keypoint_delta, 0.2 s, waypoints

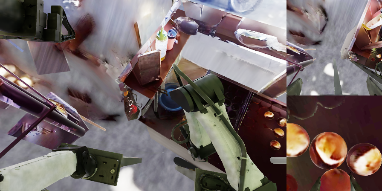R 202 813 77, 30 93 22, 61 -1 -79, 37. L -227 247 256, 10 90 43, 99 -3 -17, 92. Camera 829, -9 92 38, 100 9 0

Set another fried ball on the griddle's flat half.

R499474503500499501494502508 L500500500500500500500499500
